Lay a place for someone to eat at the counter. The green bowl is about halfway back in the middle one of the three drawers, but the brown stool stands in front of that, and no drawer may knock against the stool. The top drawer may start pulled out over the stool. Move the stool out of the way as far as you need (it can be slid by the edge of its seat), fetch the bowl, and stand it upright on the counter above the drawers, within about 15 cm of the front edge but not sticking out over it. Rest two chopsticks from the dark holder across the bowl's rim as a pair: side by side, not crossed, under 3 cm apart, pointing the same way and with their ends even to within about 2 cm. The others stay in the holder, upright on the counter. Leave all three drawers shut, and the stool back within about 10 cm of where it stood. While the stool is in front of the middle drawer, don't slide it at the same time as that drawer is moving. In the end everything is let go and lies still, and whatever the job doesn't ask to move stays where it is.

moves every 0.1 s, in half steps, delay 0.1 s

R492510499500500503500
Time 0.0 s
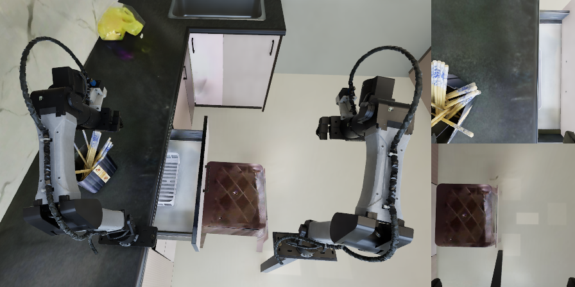C558 R587651352502589545600500495093 L409653364501589546600500498093

R486520499498500504500
R468540496496498511491
R453548497497496515491
R441554498500496521489
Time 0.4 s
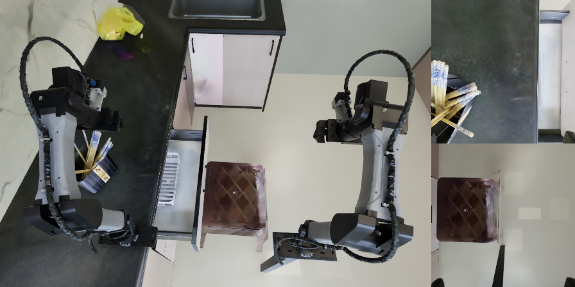C558 R585657352500591540600502495087 L409653364501589546600500498093

R436554502502498524494
R436554504502498524490
R434552506503498526493
R436552507503498526490
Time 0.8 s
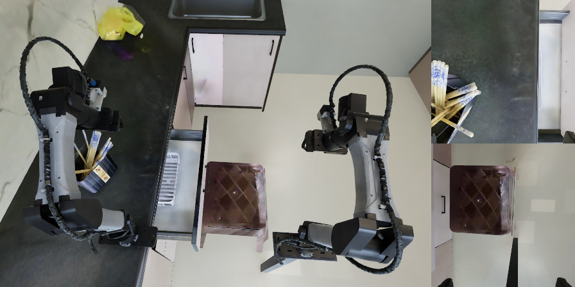C558 R577668350490593535599511497075 L409653364501589546600500498093

R433554507503500526493
R433552507503500526490
R433552507505500527493
R434550509505500527490
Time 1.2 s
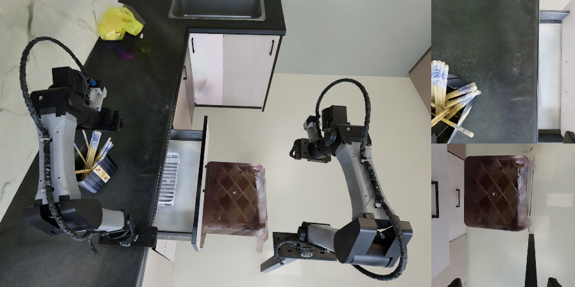C558 R566682348479593531597523498061 L409653364501589546600500498093

R432550510503498529493
R431550511503498529490
R431552511503498529494
R431556508500498528491
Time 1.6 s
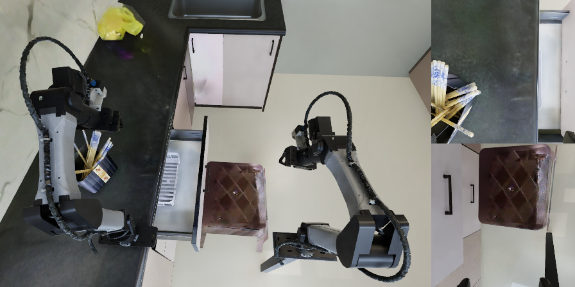C558 R559691347470591529595532498050 L409653364501589546600500498093

R431556511500498528493
R431556511499498530490
R431558511499498530493
R430556510499498530490
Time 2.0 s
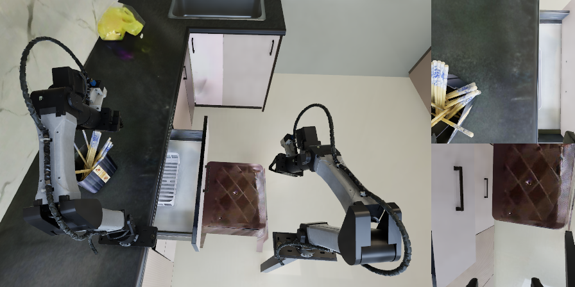C558 R550703346460588525591541497039 L409653364501589546600500498093

R428556511500498528493
R428554511502498530490
R429554512502498530493
R429552512500498531490
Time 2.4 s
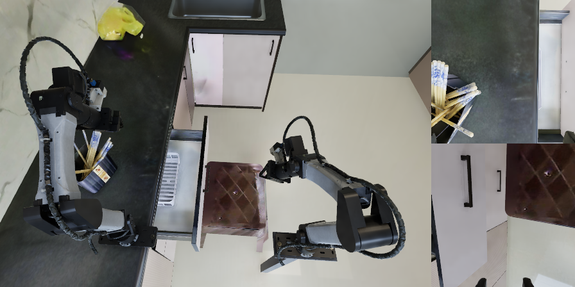C558 R541715345451585520586551496026 L409653364501589546600500498093

R428552514500498531493
R425550513503498531491
R427550512503498531494
R425548513505498530493
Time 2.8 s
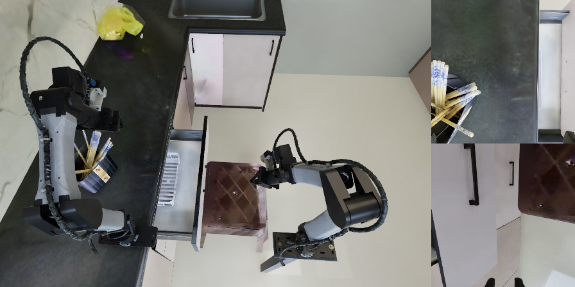C558 R533727344442580516581559494015 L409653364501589546600500498093

R425546513505498530500
R424544512505498527500
R424542512506498526500
R424540512507498523500
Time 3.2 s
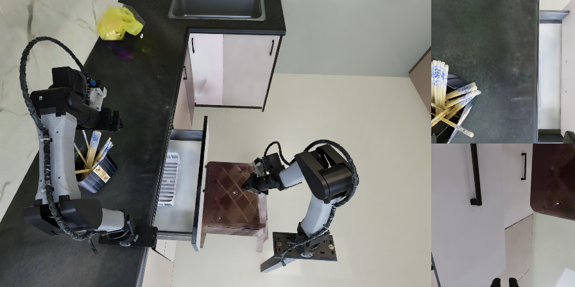C558 R523739343435575513575566493008 L409653364501589546600500498093

R424542509507500523500
R424542509507500520492
R421540512508500519492
R420536517511502517500
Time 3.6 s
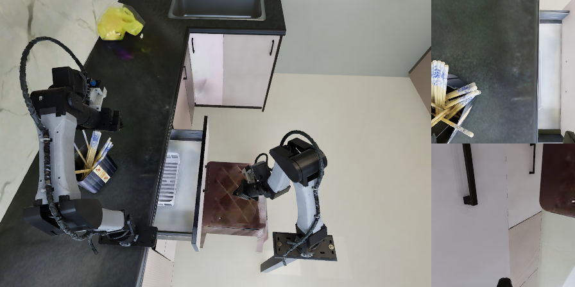C558 R514750340431572510571570492000 L409653364501589546600500498093

R422538516512504514500
R425542513511504509500
R428546511509506508500
R431550508508506506500
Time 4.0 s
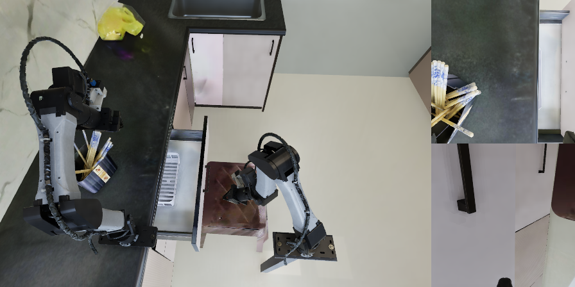C558 R502761339428569510569572494000 L409653364501589546600500498093

R434552506507506505500
R437548503505506503500
R440542503505506503500
R443526504504506505500
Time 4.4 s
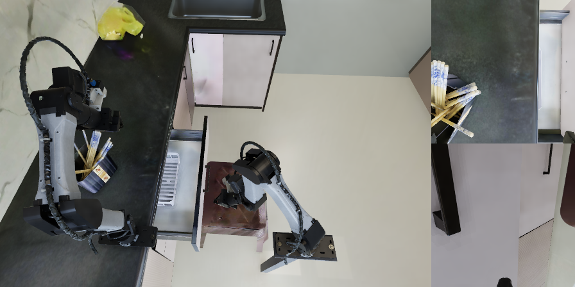C558 R493769338428568511568573495000 L409653364501589546600500498093

R450518503503506503500
R454508502503506503500
R459506501
R457508499 L508508504498506501500
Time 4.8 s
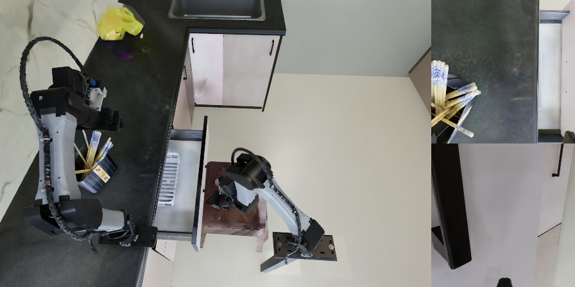C558 R484771338426567513567574496000 L409653364501589546600500498093

R456510498 L516516507500510503500
R442512499502506496500 L536534514498520507500
R418504501504506499500 L552546521498530510500
R392494505510504505500 L560548528499536511500
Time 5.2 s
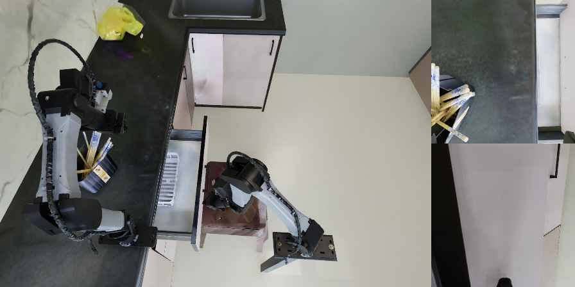C558 R480774338431571515570571492000 L413657365503590543600500492093

R374482509512504511500 L558546532502538512500
R366474511513504512500 L558546535503538513500
R366472511513504512500 L558550538503538513500
R371472512513506512500 L561554538503540513500
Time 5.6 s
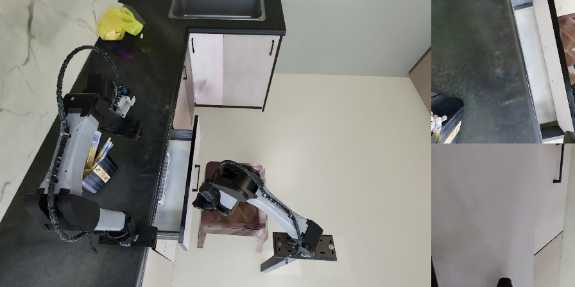C558 R465776339434573520573568493000 L425667368508592539595505470093

R376474511512506514500 L559552539502540512500
R378474511510508512500 L561552538502540512500
R380474512512508511500 L561552538502540512500
R384474511512508511500 L562556537502540512500
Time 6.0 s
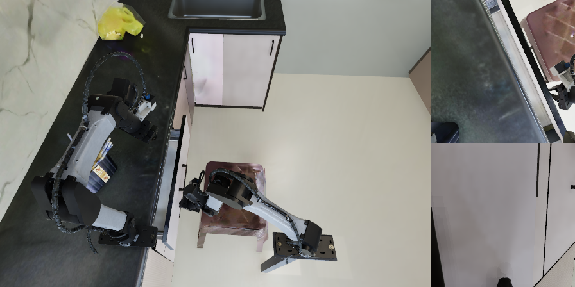C558 R451776340434572523573568493000 L434675372510593536588508453093

R390476512511506509500 L564554535502540512500
R403476509509504511500 L562554534502540512500
R417478510506504510500 L558550532502538512500
R437478509506504510500 L542538525502530509500
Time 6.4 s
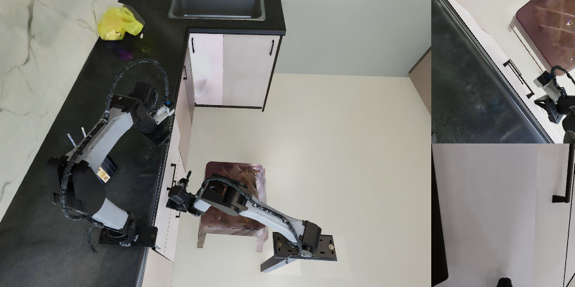C558 R438775340435571527573568494000 L444685376513594532576512436093

R445478507506502510500 L534532521501526507500
R451480507506502510500 L530526517501522507500
R453480506505502512500 L529526515501520507500
R451478504505502512500 L527522514501518504500
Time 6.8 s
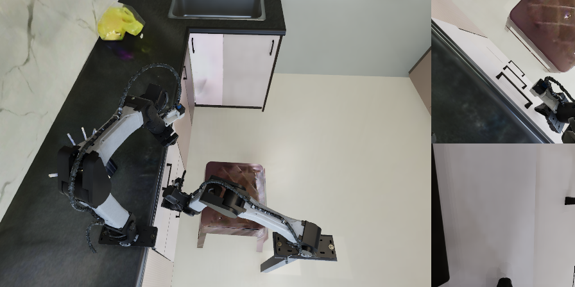C558 R433776341436572527573568493000 L450691379513595529566514426093

R452476502505500512500 L522514513501516504500
R456476500506500513500 L516508510503512503500
R456476500506500513500 L516508510503510503500
R456476500506500513500 L517506511501510502500
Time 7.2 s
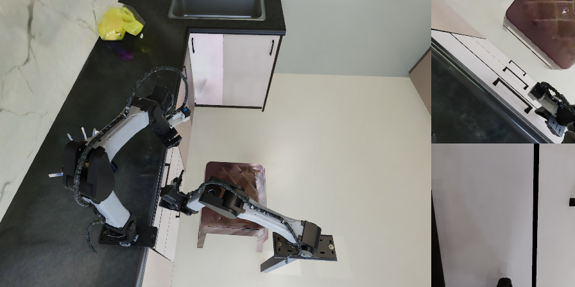C558 R432776342437572527574567492000 L452693380513595528562514423093

R453474500507498515500 L517508511500510503500
R451472497506498516500 L517510511500512503500
R451468497507498518500 L515502511501510502500
R449466496505496519500 L512494511503506500500
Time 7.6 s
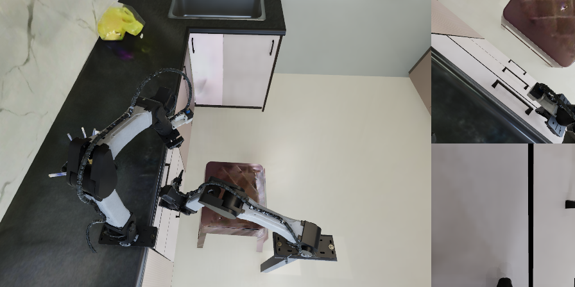C558 R432777342439574528575565491000 L453696380513596526558514420093

R451464494507496520500 L509490511
R451462494507496520500 L509490508
R451462494507496520500 L509492508
R451462494507496520500 L508492506
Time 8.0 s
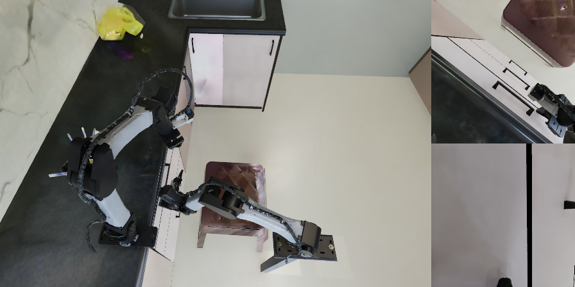C558 R432778343440574529576565491000 L454696381513596527558515420093

R452462496507496520500 L505494506
R452460496505496522500 L503496503
R452460496505494522500
R451460494505494522500
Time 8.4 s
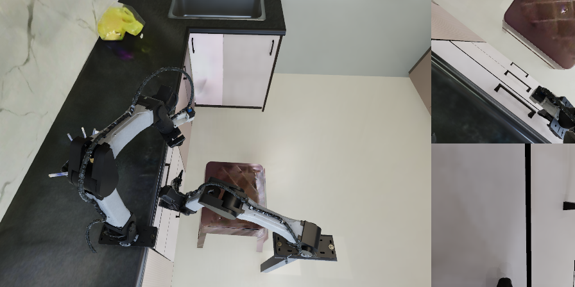C558 R432778343440574529576565491000 L455695382514595528557515419093

R452460496505494522500
R452460496505494522500
R451460494505494522500
R462458495507496520500 L500512497500502500500
R475454495507496520500 L500524497500506503500
R500448494509498516500 L503550495500510503500
R527442495509498514500 L506576492498516504500
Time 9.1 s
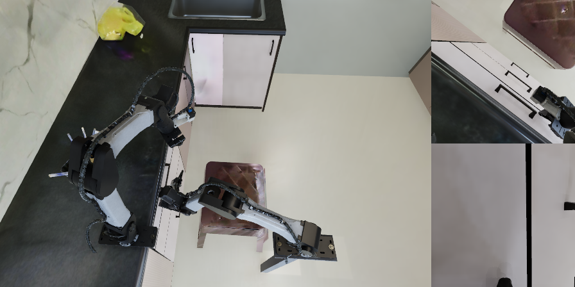C558 R432778342438573529575566492000 L455696382514595528555516418093

R548434498509500508500 L508594491497518505500
R553424510512502508500 L509596495498520504500
R555424516514504507500 L513592500503520503500
R561430519514504504500 L511588501503522503500
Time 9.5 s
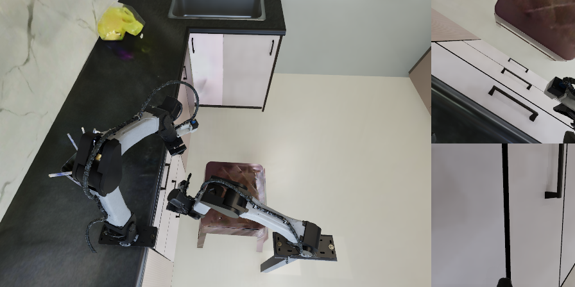C558 R442774338438573529575566493000 L456709379512597523548514413093

R572438526514506501500 L514588501504522502500
R576444528516508500500 L514590501504522502500
R577446526516508497500 L512590498501522502500
R577446524516508497500 L514590498501522502500
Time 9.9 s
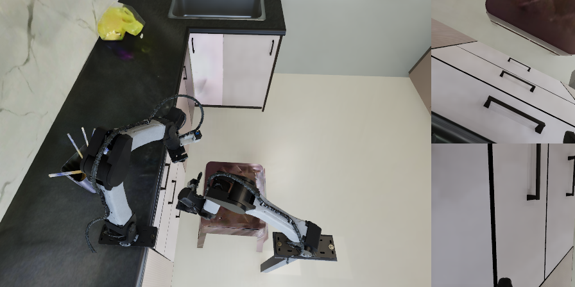C558 R456769337441574532576564493000 L457725378512597520536515408093

R577446524516508497500 L513588497501522502500
R579446525514508498500 L513590494501522502500
R580450524514508498500 L512590493501522502500
R582452523516508497500 L510590494501520502500
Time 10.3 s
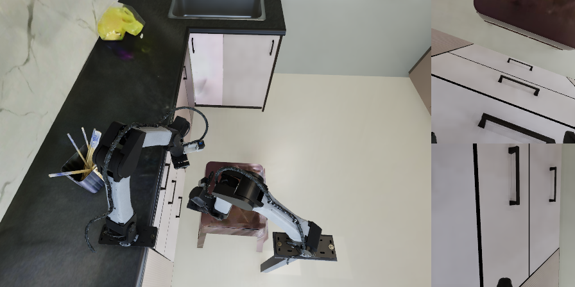C558 R467764338444574536578562493000 L458737378511598518527514405093

R582452520515506496500 L510590494501520502500
R582452520515506496500 L511588491501522502500
R582452520515506496500 L509588489501522502500
R583454521516506494500 L508588488500522503500
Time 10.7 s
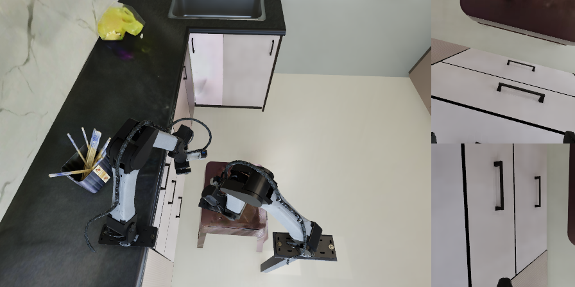C558 R481760338447575539579560492000 L460751377511598516517514403093

R586458519514504491500 L508590488500522503500
R586458519514504491500 L509590489500522503500
R586458519512504490500 L510584494501520502500
R587460516512502490500 L514580501503520500500
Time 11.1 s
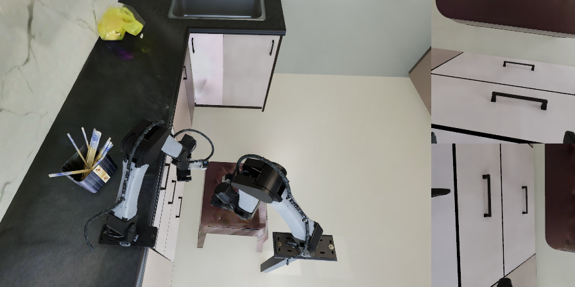C558 R494755339451576543582557492000 L461766374510599512506512401093

R588464515511502488500 L511562504503516500500
R588466512510500487500 L510548502503514500500
R587466510508498485500 L504524499502510499500
R586466509506496485500 L502510499
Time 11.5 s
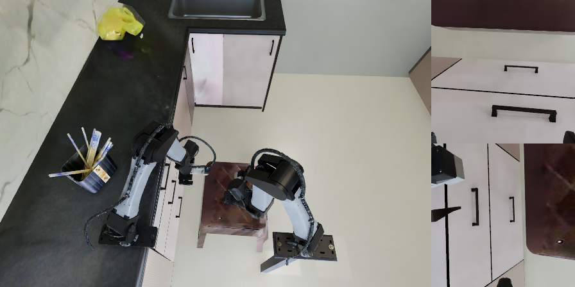C558 R507750342456576548584553492000 L462776375510599512498512401093

R589472503503496482500 L499506496
R592478498500496479500 L498506494
R596484493499494477500 L496506493
R599486490496494477500 L495506491
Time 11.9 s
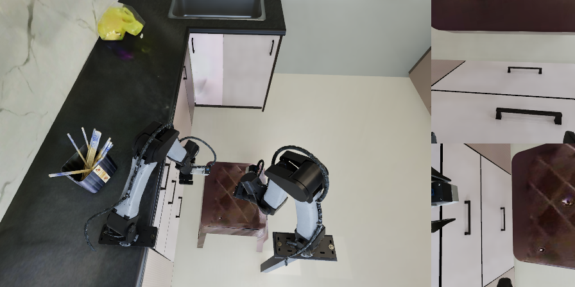C558 R520743345461576552587550492000 L463776376510599513496514401093

R599488487496494477500 L495506491
R596490484496494477500 L497504490
R594492481493492477500 L497504490
R593494480493492477500 L498502491
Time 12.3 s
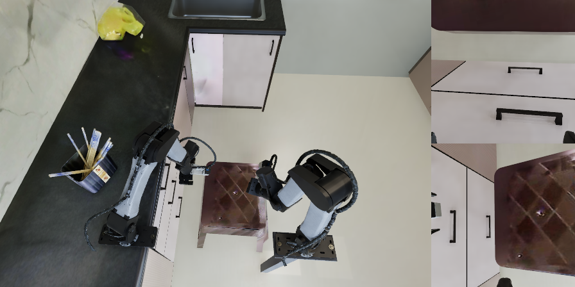C558 R534738348468577555590543491000 L463777375510599513496514401093

R593492480492492478500 L499502493
R592496475491490476500 L500502494
R589498472489490478500
R579502467488488479500
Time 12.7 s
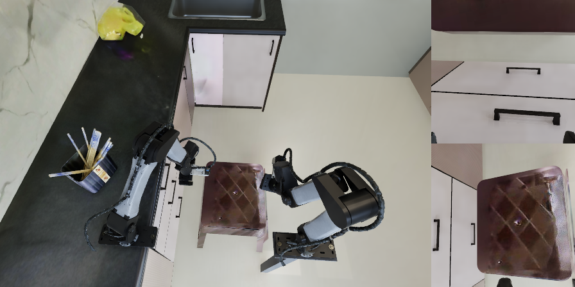C558 R550733351477579557593534490000 L462777374511599512496513401093

R555506466489488483500
R542506470490488488500
R536504475491490489500
R536500480492492491500
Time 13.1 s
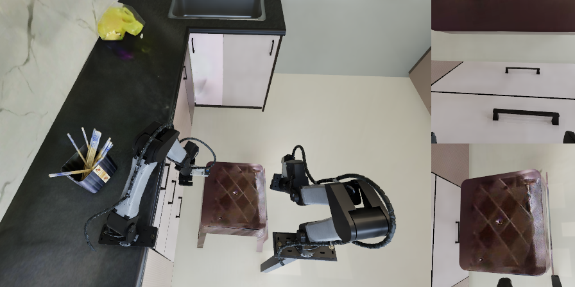C558 R558732349481581555596528491000 L462777374511599512495513401093

R530498486495492494500
R522496489496492495500
R515496493497494497500
R512494493497494497500
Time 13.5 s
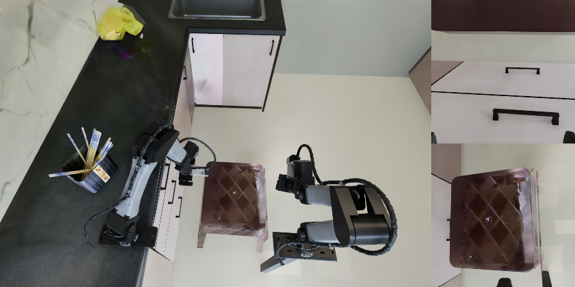C558 R564732348484583554597524491000 L462777374511599512495513401093

R512494495
R517492496
R516492494499496498500
R509494495
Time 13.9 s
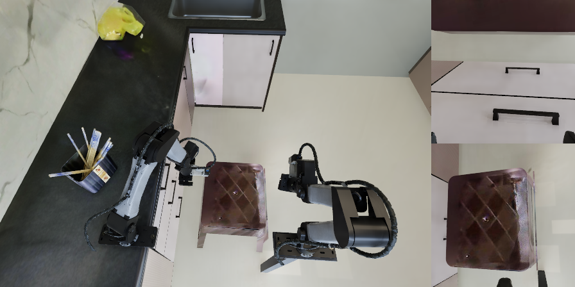C558 R566731348485583553597523491000 L462777374511599512495513401093

R502496493
R499498496
R500498494
R500498494
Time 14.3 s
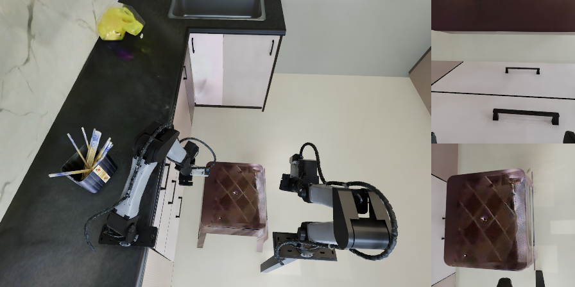C558 R567731348485583553597522492000 L462777374511599512495513401093

R500498494
R499498496
hold
hold
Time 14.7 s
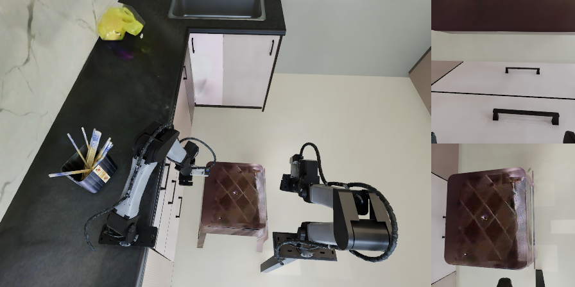C558 R567730348484583553597523493000 L462777374511599512495513401093

hold
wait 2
L501510502
L503520503503500500500
L507546505506500500500
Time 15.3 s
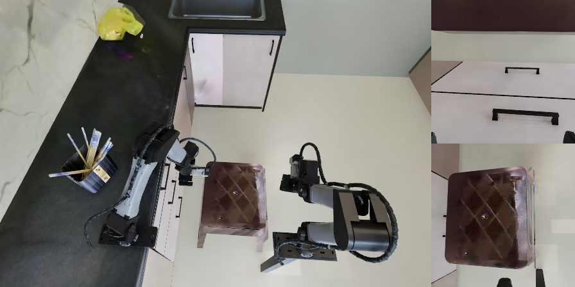C558 R567730347484584552597523493000 L462779373510599511495512401093

L512562514508498501500
L517572520513500500500
L522572529516500500500
L523570533517498499500
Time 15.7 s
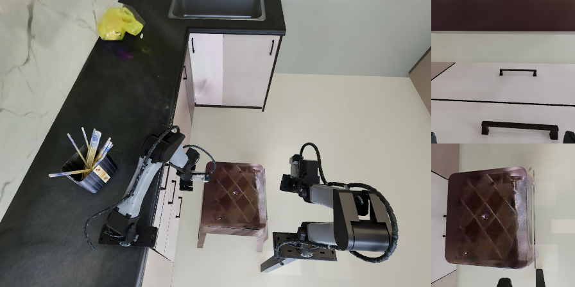C558 R567730347484584552597523493000 L462790371509599511495511401093

L522570536519498497500
L523570533519498497500
L521570532518498500500
L521570532518498500500
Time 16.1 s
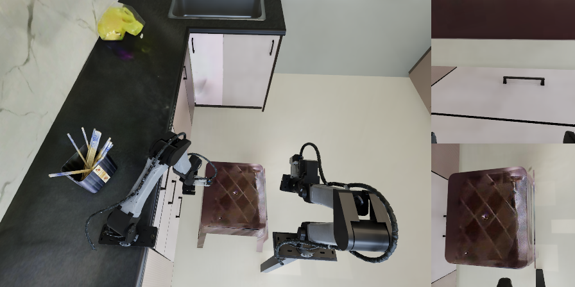C558 R567730347484584552597523493000 L464803373509598515494515401093

L521570532518498500500
L519570529516498500500
L516572526513498500500
L515572524512498498500
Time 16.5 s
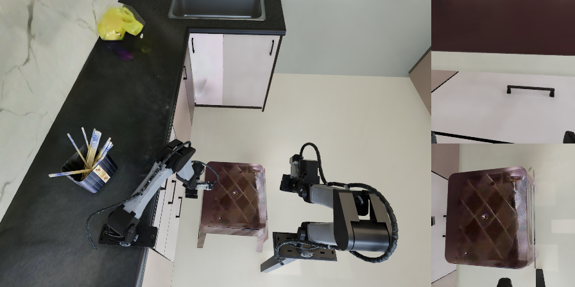C558 R567730347484584552597523493000 L466817374509598519494520402093

L514572522510498499500
L515570518510498499500
L519568516507498499500
L536546512505500496500
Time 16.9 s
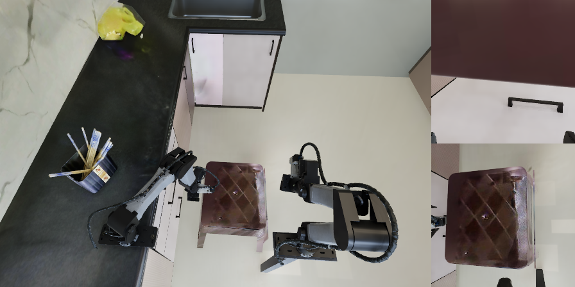C558 R567730347484584552597523493000 L467831375510597522494523403093

L552526509503500495500
L569506507502500490500
L583496506502500487500
L585496502501500486500
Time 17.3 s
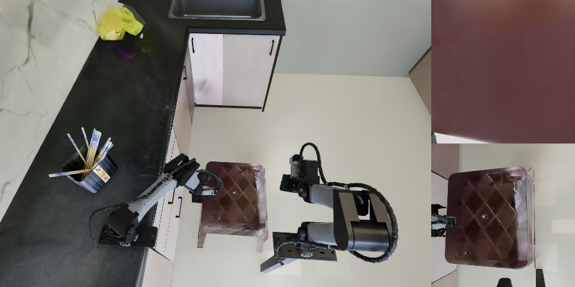C558 R567730348484584552597523493000 L474836375512597523493524403093

L596494503500500482500
L606492505500500479500
L605488506502500477500
L589486509502498477500
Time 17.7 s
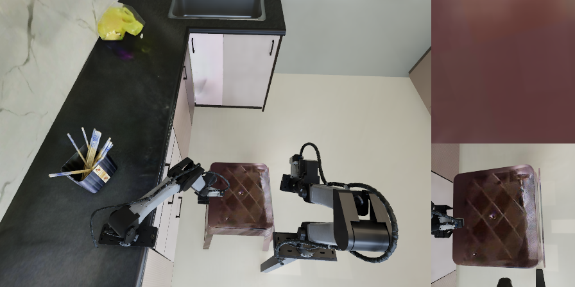C558 R567730348484584552597523493000 L485838374516596522493523403093

L579484510502500480500
L570486509500500482500
L569486510501502483500
L567484509501502483500
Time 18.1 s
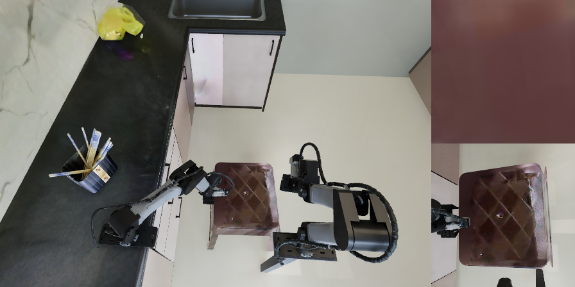C558 R567730348484584553597523493000 L490838374519596522494523403093

L566484510503502482500
L560482509503502485500
L559482511503504485500
L560482509503504485500
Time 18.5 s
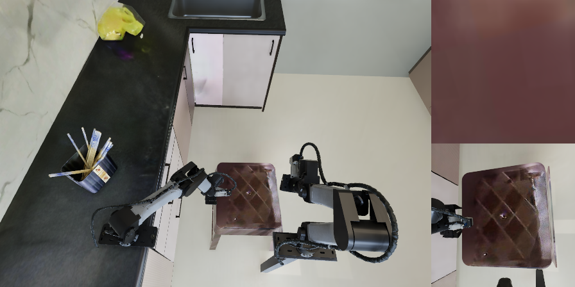C558 R567730348484583553597523494000 L493838373520596521495523403093

L562482511504504483500
L560482509504504483500
L555482509504504483500
L549482511504504486500
